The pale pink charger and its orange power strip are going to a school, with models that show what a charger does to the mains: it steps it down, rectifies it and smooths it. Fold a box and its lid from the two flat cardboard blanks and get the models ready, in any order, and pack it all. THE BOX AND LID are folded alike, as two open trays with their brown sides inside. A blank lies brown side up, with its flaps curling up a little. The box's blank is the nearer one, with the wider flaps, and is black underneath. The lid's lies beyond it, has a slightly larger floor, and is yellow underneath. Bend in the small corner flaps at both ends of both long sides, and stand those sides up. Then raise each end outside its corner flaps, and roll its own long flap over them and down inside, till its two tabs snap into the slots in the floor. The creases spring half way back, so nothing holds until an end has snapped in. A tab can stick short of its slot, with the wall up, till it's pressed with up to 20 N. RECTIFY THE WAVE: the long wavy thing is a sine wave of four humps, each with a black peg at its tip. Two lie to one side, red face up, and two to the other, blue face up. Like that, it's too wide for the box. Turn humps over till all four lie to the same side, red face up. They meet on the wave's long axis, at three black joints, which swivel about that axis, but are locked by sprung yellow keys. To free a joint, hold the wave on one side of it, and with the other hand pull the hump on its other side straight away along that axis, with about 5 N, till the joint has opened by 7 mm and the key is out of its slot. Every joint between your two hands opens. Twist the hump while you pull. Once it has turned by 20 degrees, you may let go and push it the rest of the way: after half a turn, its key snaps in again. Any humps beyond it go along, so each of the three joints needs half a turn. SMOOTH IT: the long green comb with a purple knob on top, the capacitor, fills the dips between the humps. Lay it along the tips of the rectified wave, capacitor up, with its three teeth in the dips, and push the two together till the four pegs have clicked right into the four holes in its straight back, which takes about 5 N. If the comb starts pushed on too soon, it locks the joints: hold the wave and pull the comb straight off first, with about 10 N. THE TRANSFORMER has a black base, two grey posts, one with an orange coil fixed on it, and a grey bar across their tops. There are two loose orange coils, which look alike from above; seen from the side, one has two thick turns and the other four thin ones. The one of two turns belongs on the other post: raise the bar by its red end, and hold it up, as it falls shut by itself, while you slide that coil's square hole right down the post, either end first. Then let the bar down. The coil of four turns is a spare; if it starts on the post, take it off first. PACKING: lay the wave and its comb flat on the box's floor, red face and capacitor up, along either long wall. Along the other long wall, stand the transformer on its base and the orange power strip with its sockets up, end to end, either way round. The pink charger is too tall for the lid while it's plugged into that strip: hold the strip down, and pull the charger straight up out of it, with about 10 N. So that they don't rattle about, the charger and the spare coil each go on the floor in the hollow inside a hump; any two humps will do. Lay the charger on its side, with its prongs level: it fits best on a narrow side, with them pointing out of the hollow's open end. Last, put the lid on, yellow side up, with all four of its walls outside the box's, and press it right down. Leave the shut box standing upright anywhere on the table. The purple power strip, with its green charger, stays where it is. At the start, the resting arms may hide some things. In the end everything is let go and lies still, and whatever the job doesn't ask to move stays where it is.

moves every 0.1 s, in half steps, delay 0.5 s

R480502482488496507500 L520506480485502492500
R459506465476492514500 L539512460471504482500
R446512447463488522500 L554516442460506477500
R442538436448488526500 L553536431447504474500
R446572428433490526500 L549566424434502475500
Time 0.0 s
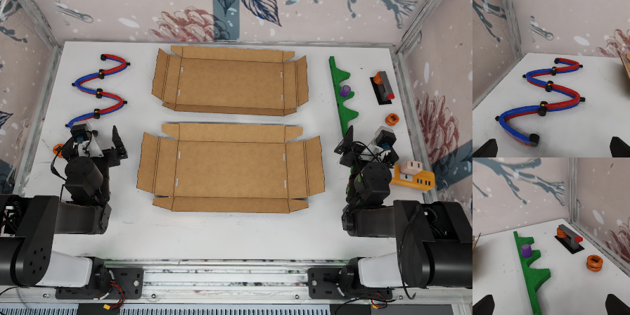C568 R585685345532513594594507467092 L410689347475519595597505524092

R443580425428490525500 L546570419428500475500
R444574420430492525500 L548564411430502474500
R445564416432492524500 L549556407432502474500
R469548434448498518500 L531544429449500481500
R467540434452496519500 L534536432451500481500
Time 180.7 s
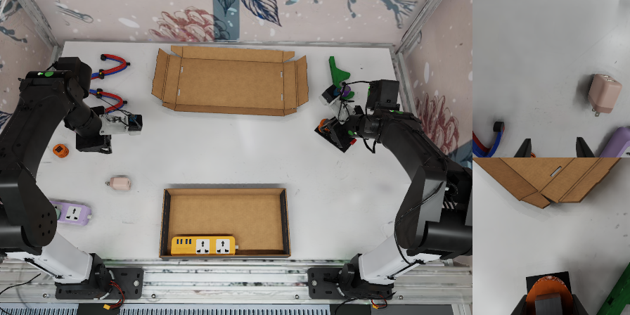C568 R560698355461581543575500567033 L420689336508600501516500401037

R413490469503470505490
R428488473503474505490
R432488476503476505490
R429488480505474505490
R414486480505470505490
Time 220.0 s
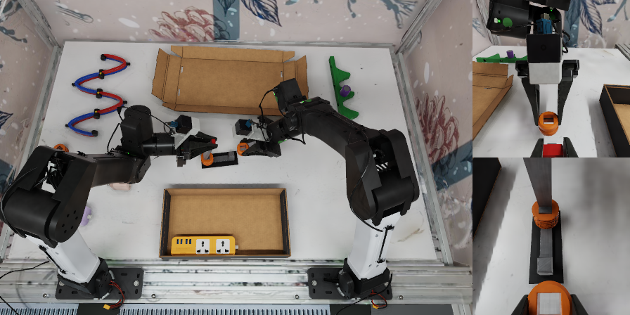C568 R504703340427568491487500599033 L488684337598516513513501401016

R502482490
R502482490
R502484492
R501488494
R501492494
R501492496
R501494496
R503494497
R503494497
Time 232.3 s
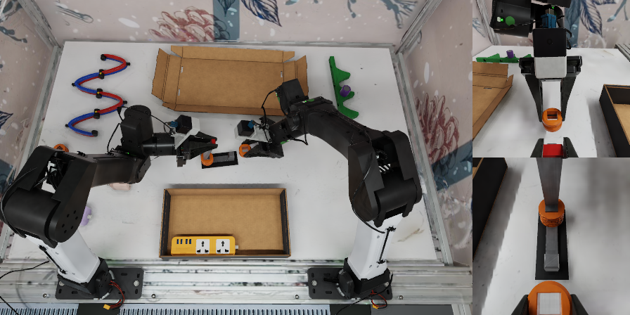C568 R506702339427568489486501599033 L488684337598516513513501401016

R499492506
R497492505
R497492505
R484496504504502501500
R472498505504504501500
R474498506
R470502503
R471506499500504498500
R473508499
R480510499
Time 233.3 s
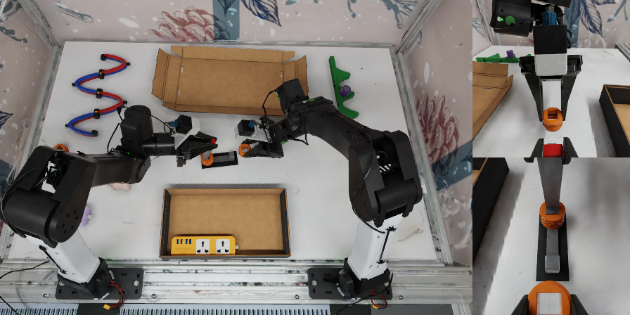C568 R505701339427567489486501599033 L488684337598516513513501401016

R482512499501504496500
R482514499501504496500
R480516497499504496500
R485516496499504496500
R490514498
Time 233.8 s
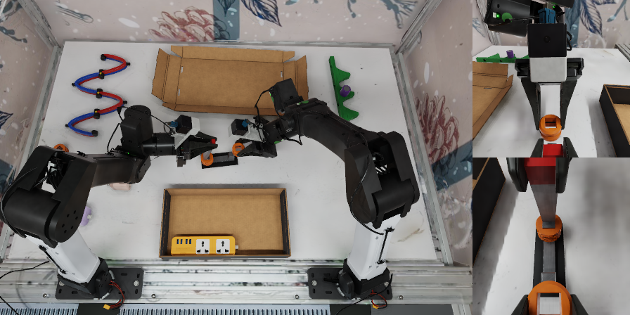C568 R501700339426566490487500599033 L488684337598516512513501401016

R496514501
R496512501
R496512501
R496514499
R496512501
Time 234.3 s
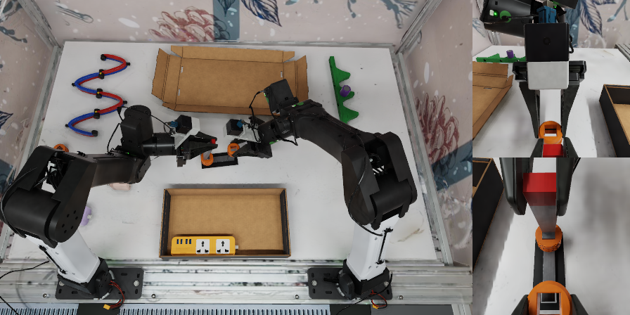C568 R498700338425565490487500599033 L488684337598516512513501401016

R496512501
R496512501
R496512501
R496512501
R498512500
R500510500
R502508500
R502506500
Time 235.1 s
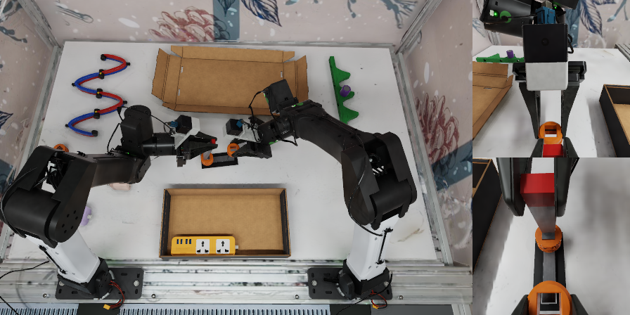C568 R498700338425565491488501599033 L488684337598516512513501401016

R502506500
R500506498
R500506498
R500506498
R502506499
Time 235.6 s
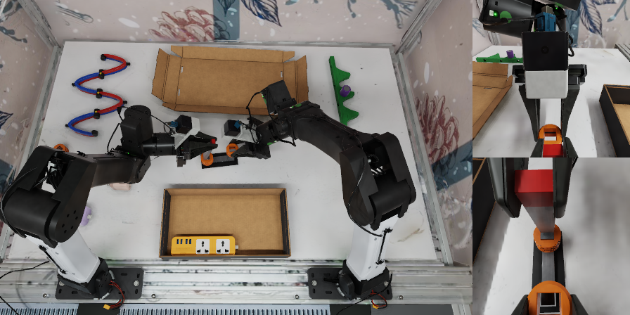C568 R497701338426567492489500599033 L488684337598516512513501401016

R500506498
R500504498
R500504498
R500504498
R500504498
R500504498
R500504498
R500504498
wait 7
R502510500
R502518499
R500518498
R500518498
R500518502
R500520502
R500522500
R502526500
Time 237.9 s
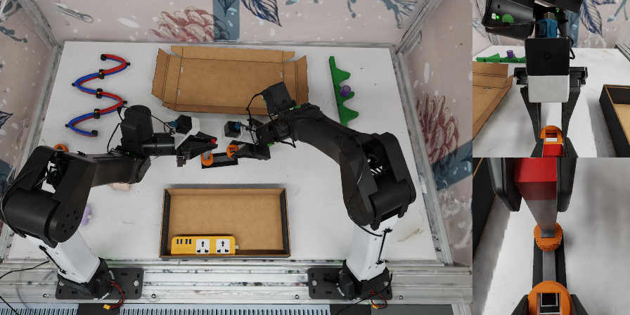C568 R497702338426567492489500599033 L488684337598516512513501401016

R502530499
R502534499
R502536499
R502536499
R505536497495500495500
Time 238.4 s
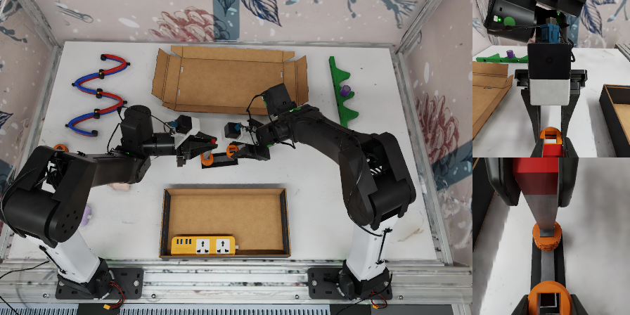C568 R497703338426566493489498599033 L488684337598516512513501401016

R507536496495500495500
R507536496493500494500
R507536496493500494500
R508536494493500494500
R507536496494500492500
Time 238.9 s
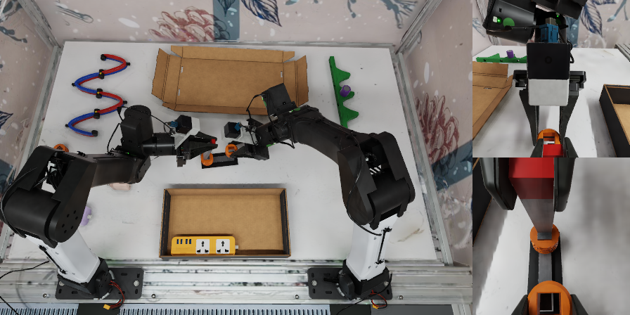C568 R496703339424565493489497599033 L488684337598516513513501401016

R508536494494500492500
R508536494494500492500
R508536494494500492500
R508536494494500492500
R510536494494500492500
R510536494494500492500
R509534496494502492500
R511534497494502490500
R512516495494502490500
R514500495494502490500
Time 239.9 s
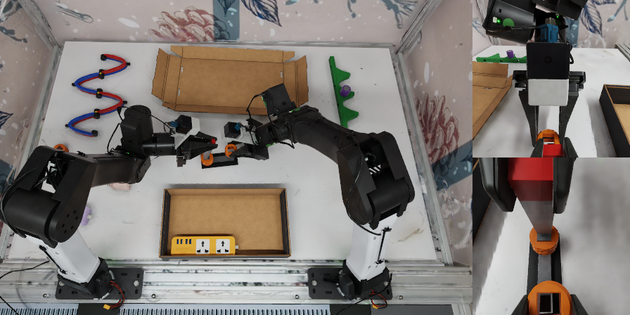C568 R496703339423564493488497599033 L488684337598516513513501401016

R514488495494502490500
R512478495494502490500
R511470497498502491500
R508460500
R503458503
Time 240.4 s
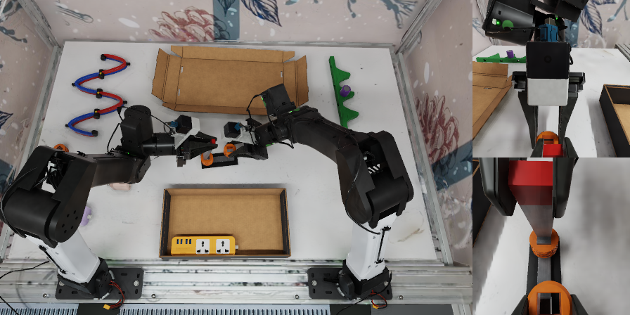C568 R495703339423563493488496599033 L488684337598516513513501401016

R502456507506500501500
R509460506507498504500
R515462506507498504500
R524466504505498503500
R531470502
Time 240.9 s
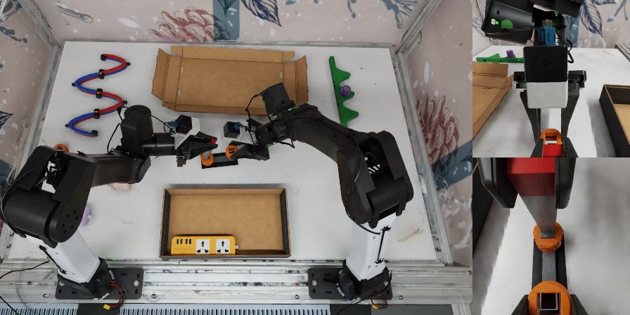C568 R497703338426567491488501599033 L488684337598516512513501401016

R535472501
R536474503
R531476502
R526476503
R526478503
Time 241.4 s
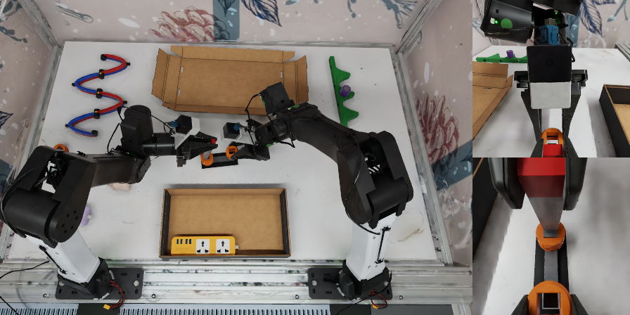C568 R497703338427567490487500599033 L488684337598516512513501401016

R526478503501502502500
R520476503
R512476501
R506472501505498505500
R503472503505498505500
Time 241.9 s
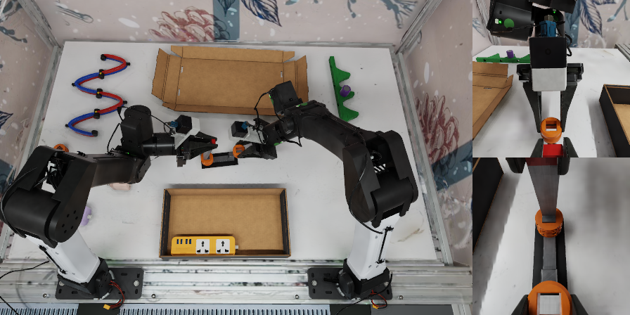C568 R502703339427567490487500599033 L488684337598516512513501401016

R503470503505500505500
R503470505505500505500
R503470505505500505500
R503470505505500505500
R503470505505500505500
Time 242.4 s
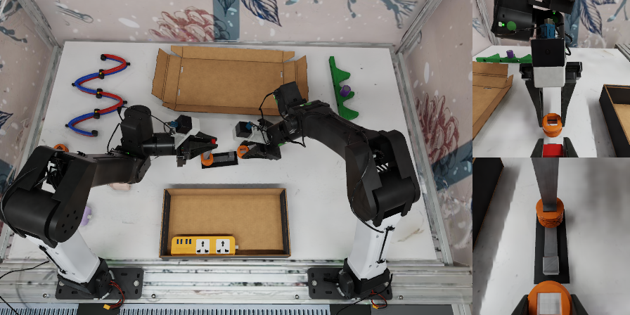C568 R504704338427568490488502599033 L488684337598516512513501401016

R503470505505500505500
R503470505505500505500
R501472504505500505500
R499478504
R498484501
R496488501
R496488501
R495486503
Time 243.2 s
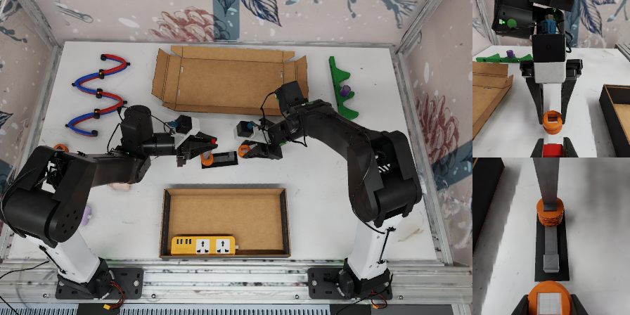C568 R505703339427568491488501599033 L488684337598516512513501401016

R496486501
R496486501
R497486503
R496488501
R495486503
R495486503
R497486503
R495486503
R495486503
R495486503
R495486503
R495486503
R495488503
R497488503
R497490503
R497492503
R497492503
R484496504
R474500504502502500500
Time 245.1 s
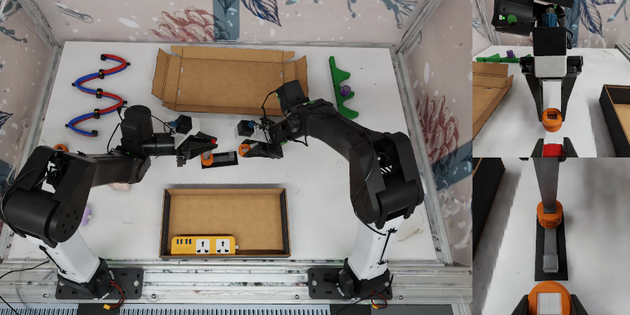C568 R505702339427568491488501599033 L488684337598516512513501401016

R472500505
R469502507
R468504504
R471504507
R477506509
R479506509
R477508509
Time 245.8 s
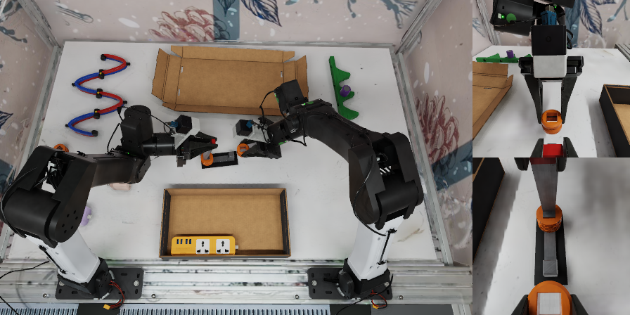C568 R504701338426567491489501599033 L488684337598516512513501401016

R476510506502500499500
R480512505
R486512505
R490514506
R492514506
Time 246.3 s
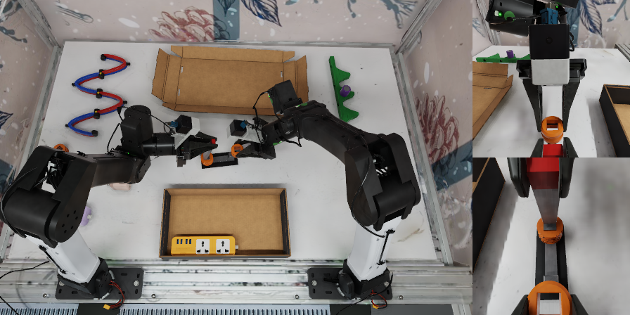C568 R500700338426566491489501599033 L488684337598516512513501401016

R493514504
R493514504
R493516504
R493516504
R493514504
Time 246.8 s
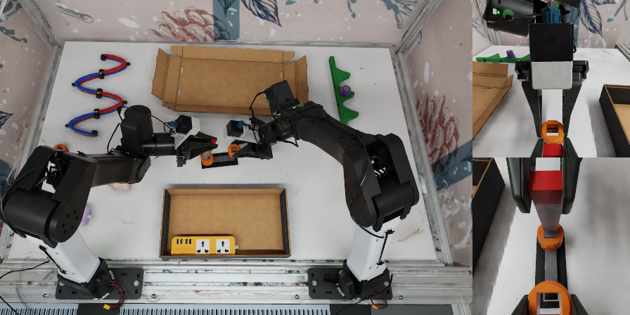C568 R498700338425566491488500599033 L488684337598516512513501401016

R493516504
R493516504
R493516504
R493516502
R493516504
R495516503
R497516503
R497516503
R497516503
R497516503
R497516503
R498514501
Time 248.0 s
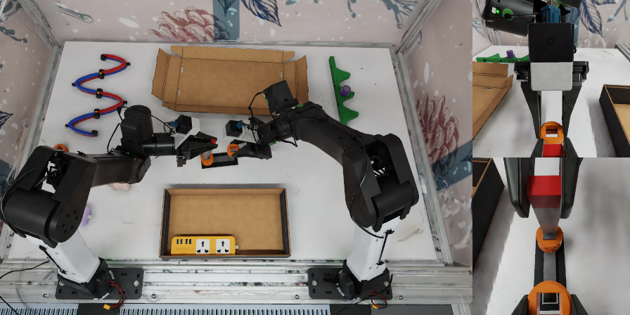C568 R498700338425566492488499599033 L488684337598516512513501401016

R498512501
R500508502
R500504502
R500504502
R500504502
R500504502
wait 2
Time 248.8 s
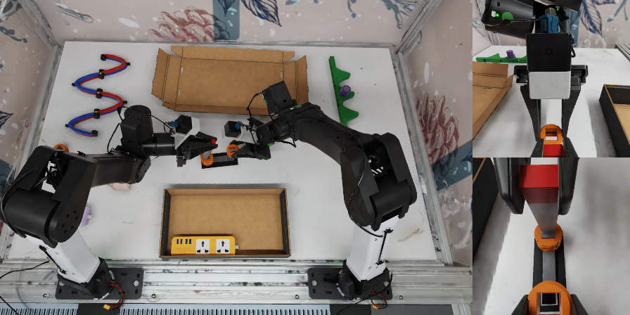C568 R497701338426567492488499599033 L488684337598516512513501401016

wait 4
R498500500
R496500499
R495500497
R495500497
R495500497
R497500497
hold
hold
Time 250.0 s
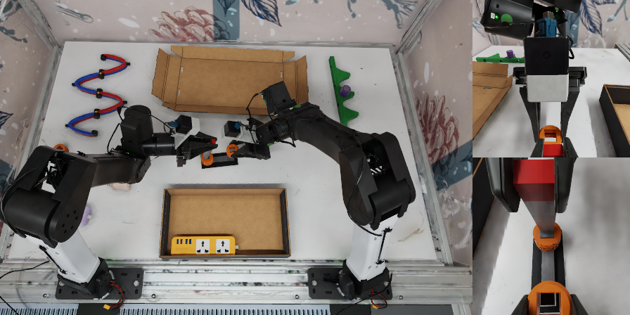C568 R497702338426567492489500599033 L488684337598516512513501401016

hold
hold
R499502498
R499504496
R500510494
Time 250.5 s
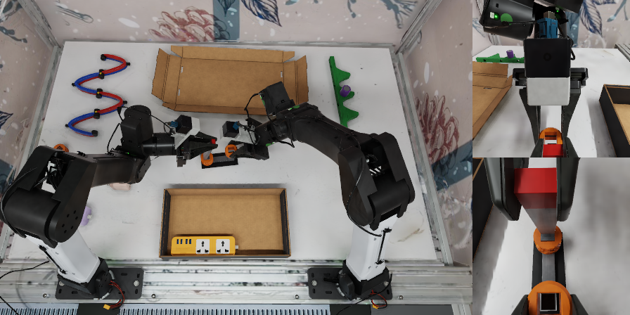C568 R496702338426567492489499599033 L488684337598516512513501401016

R501516494496500499500
R504518493
R504522491
R504522491
R504520491
R506520491
R506516493
R506514493498500500500
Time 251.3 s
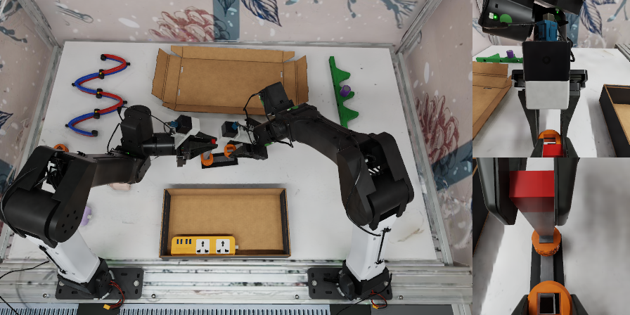C568 R495702338426567492489499599033 L488684337598516512513501401016

R506514493
R506514493
R506514491
R506514491
R507516489
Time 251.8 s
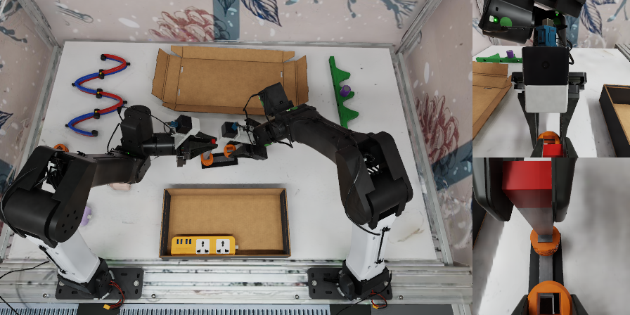C568 R495703339426567493489498599033 L488684337598516512513501401016

R507516489
R507514489
R507514489
R507514489
R507514489
R507514489
